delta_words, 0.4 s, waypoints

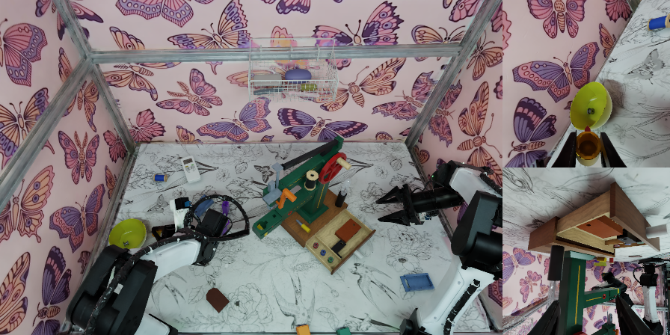R 375 752 452, -79 60 13, -10 7 -99, 52. L -276 756 394, -83 29 47, 52 69 50, 23. Camera 880, -1 77 64, 100 2 0

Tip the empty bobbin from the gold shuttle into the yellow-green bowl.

R right 30 down 20 near 60 tipnear 3 ccw 3 tipright 14 open 9 L right 45 down 5 near 15 cw 12 tipright 5 close 11
